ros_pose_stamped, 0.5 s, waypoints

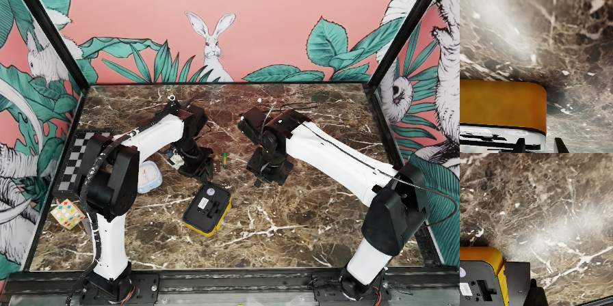R 257 -83 136, 3 4 -100, -53 -85 -5, 1. L 296 81 60, -28 -36 -89, 87 -50 -7, 23. Camera -83 20 836, 52 -1 -85, -1 -100 0
right_pose: {position: {x: 0.2571, y: -0.0831, z: 0.1363}, orientation: {x: -0.962, y: 0.273, z: -0.009, w: 0.025}}
right_gripper: {position: 0.0005}
left_pose: {position: {x: 0.2961, y: 0.0812, z: 0.0596}, orientation: {x: 0.837, y: 0.495, z: -0.218, w: 0.088}}
left_gripper: {position: 0.0235}

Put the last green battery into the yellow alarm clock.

right_pose: {position: {x: 0.2697, y: -0.1510, z: 0.1426}, orientation: {x: -0.967, y: 0.255, z: -0.003, w: 0.017}}
right_gripper: {position: 0.0000}
left_pose: {position: {x: 0.3260, y: 0.0764, z: 0.0905}, orientation: {x: 0.918, y: 0.372, z: -0.105, w: 0.084}}
left_gripper: {position: 0.0242}
